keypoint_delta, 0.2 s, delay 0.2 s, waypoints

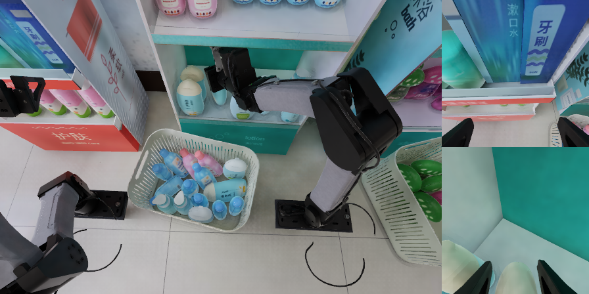R -18 580 511, -39 49 78, 89 -2 46, 52. L -411 390 308, 3 53 85, 100 1 -5, 92. Camera 905, 0 92 39, 100 0 0

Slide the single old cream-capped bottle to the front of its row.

R499501499509506503502507496 L500500500
